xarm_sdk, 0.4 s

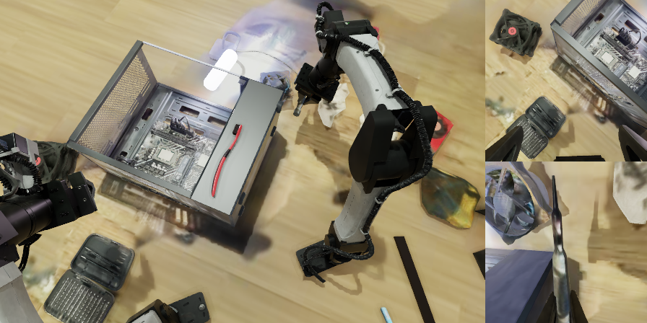R 391 -297 142, 12 18 -98, -72 -66 -22, 12. L 275 265 319, 47 -3 -88, -3 -100 2, 93. Camera 57 10 803, 32 -12 -94, -36 -93 0
right.set_servo_cartesian([390.7, -296.8, 141.9, -167.5, 2.9, -46.6])
right.set_gripper_position(113)
left.set_servo_cartesian([274.9, 264.8, 319.0, 179.0, -28.1, -1.3])
left.set_gripper_position(843)

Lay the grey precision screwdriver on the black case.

right.set_servo_cartesian([346.9, -241.2, 253.5, -165.3, 2.4, -52.0])
right.set_gripper_position(0)
left.set_gripper_position(846)
